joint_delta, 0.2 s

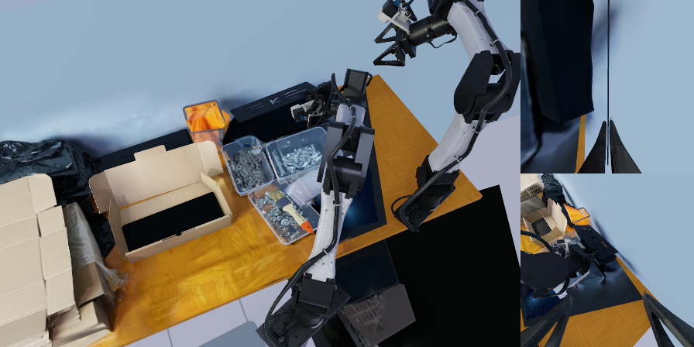R joints -40 90 91 -74 -49 -66, 326 -338 281, 63 46 -62, 57 -82 -3, 91. L joints -56 134 103 -8 -46 -117, 432 -194 129, 90 -4 -42, 42 -7 90, 2. Camera -134 499 999, 43 -38 -82, -67 -75 0

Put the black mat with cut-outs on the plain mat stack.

R500500500500500500501 L507525523492482516498
